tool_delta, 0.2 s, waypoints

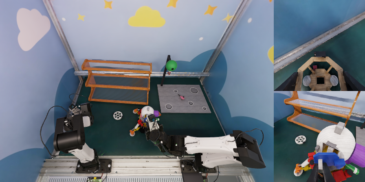R 77 698 337, -39 36 85, 91 -2 42, 6. L -407 833 442, -69 60 40, 52 3 85, 78. Camera 882, 2 77 64, 100 -2 0

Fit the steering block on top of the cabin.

R501505507477501511494 L500500500500500500484
